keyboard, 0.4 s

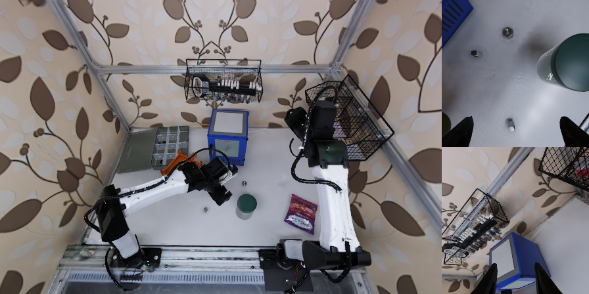R 251 455 502, 1 36 93, 68 68 -27, 40. L -11 742 362, 34 91 24, 56 0 -83, 93. Camera 895, -1 78 63, 100 2 0

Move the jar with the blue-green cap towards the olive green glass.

R> x1 L> d36 f3 s25 i1 e5 l1
